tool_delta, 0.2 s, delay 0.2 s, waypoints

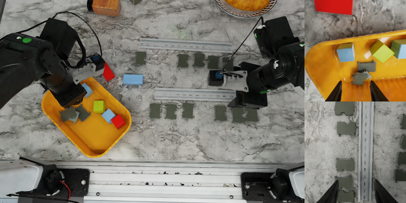R 175 631 217, -39 92 2, 5 0 100, 54. L -246 633 226, -2 100 3, 62 3 -79, 43. Camera 712, -5 95 30, 100 5 0

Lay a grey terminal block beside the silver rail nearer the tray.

R501500500500499500499 L464510477507482523501
